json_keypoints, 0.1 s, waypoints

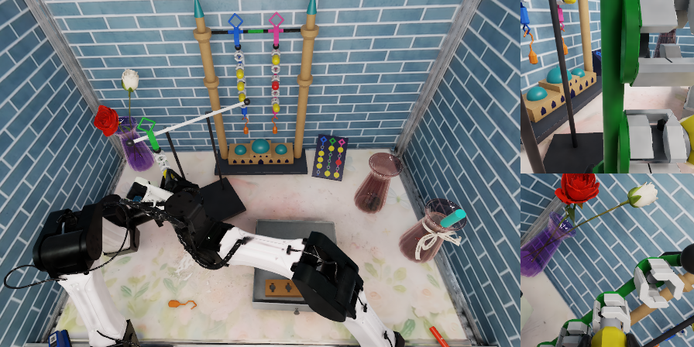R 368 216 307, 89 46 2, 31 -62 73, 21. L 415 238 145, 47 -88 0, -88 -47 -2, 20. Camera -89 -39 847, 65 3 -76, 1 -100 -3
{"right": {"points": [261.6, 160.4, 304.2, 361.6, 228.7, 291.6, 374.2, 203.2, 321.6]}, "left": {"points": [358.4, 343.7, 144.3, 397.5, 228.5, 144.1, 432.3, 247.1, 145.0]}}

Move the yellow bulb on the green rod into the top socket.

{"right": {"points": [249.7, 149.9, 305.7, 349.4, 217.9, 296.0, 359.6, 198.9, 319.6]}, "left": {"points": [358.7, 345.8, 144.6, 404.9, 234.1, 144.4, 429.8, 248.1, 144.5]}}
